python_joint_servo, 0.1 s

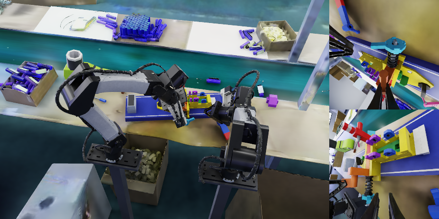R joints -3 53 19 -19 -43 14, 222 -116 83, 47 66 -58, 17 -72 -67, 18. L joints -50 70 44 -29 -6 113, 216 -9 113, 45 -36 -81, -20 85 -49, 7. Camera -579 -89 970, 66 12 -74, 19 -98 0
right.servo_j([-0.045, 0.921, 0.333, -0.337, -0.747, 0.241])
right.gripper.move(0.018)
left.servo_j([-0.875, 1.217, 0.769, -0.509, -0.113, 1.979])
left.gripper.move(0.007)

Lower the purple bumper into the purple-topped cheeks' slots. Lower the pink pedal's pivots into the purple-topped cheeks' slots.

left.servo_j([-0.796, 1.082, 0.568, -0.262, 0.025, 1.964])
left.gripper.move(0.000)
